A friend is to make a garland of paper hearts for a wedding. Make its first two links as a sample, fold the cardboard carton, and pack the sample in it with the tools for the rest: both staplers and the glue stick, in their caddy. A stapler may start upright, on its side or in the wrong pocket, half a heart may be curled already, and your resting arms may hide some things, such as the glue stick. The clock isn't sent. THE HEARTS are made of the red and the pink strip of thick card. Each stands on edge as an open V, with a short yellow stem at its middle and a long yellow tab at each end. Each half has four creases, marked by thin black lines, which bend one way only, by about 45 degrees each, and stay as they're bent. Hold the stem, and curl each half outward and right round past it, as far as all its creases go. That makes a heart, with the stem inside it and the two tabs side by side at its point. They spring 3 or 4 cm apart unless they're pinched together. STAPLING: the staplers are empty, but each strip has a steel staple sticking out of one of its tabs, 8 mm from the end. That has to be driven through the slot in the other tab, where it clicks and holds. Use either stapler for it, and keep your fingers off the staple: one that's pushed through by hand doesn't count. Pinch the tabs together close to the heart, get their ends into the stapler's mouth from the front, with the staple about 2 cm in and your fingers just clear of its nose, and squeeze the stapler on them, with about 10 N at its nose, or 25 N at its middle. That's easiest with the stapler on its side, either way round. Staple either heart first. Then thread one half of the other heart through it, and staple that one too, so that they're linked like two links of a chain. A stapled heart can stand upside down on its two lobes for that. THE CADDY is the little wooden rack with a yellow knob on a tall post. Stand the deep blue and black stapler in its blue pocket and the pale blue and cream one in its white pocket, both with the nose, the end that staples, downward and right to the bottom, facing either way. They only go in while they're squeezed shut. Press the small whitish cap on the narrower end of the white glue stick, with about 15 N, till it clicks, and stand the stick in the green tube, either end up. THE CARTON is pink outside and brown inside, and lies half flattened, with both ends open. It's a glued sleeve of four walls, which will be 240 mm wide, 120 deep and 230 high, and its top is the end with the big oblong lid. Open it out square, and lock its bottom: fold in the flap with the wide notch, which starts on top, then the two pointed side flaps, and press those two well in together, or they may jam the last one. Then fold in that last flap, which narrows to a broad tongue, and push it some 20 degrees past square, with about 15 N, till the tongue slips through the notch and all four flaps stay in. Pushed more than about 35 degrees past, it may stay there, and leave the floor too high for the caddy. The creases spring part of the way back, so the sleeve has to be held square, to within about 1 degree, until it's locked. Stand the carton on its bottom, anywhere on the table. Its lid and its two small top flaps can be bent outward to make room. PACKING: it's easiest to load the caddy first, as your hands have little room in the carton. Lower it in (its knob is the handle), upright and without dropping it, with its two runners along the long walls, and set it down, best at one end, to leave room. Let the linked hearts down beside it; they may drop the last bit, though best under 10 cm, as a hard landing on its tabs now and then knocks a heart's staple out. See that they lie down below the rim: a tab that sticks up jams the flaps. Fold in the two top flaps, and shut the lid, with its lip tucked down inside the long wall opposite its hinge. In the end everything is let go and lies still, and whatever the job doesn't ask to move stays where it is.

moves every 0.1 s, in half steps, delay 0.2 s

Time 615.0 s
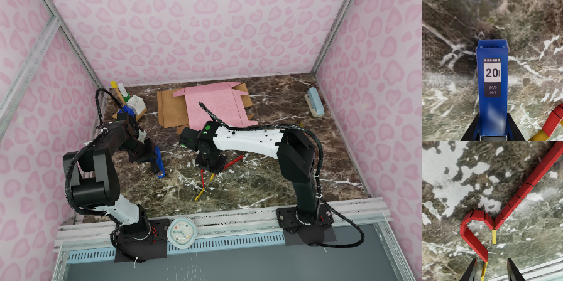C559 R494702334500600500593500464034 L432709351534594511588465531026

L511502509521508444490
L511502507521508444490
L505496514525508446490
L500490522527508448490
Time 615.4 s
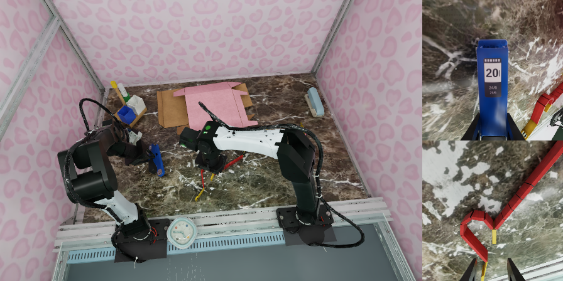C559 R494702334500600500593500464034 L430709352555581518577442526026

L496492520527508448490
L496494518526508450490
L501494514524506456490
L503494512523506464490
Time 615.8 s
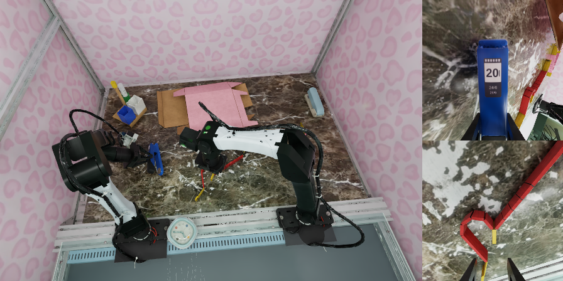C559 R494702334500600500593500464034 L428710352573564523560423520026

L512496501514504473517
L519498492508502481517
L519498494505502486515
L516496495501500486500
